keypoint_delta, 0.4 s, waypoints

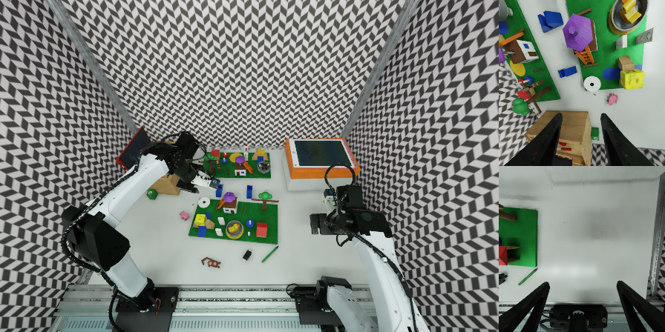R 267 640 255, 0 94 35, 100 0 0, 90. L -202 603 402, 16 97 19, -31 23 -92, 52. Camera 795, -1 77 64, 100 1 0

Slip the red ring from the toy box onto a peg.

R500500500504500500495500500 L381498570596474497523486513
